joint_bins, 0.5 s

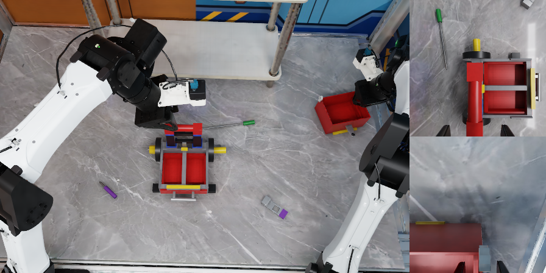R joints -22 139 126 -65 -9 -37, 490 -479 49, 24 7 -97, 26 -96 0, 28. L joints -32 113 116 -77 23 54, 330 22 204, 1 -47 -88, -100 -1 -1, 43. Camera -43 -40 890, 43 -1 -90, 2 -100 2

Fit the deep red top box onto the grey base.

128 128 128 128 128 128 64 128 128 128 128 128 128 116
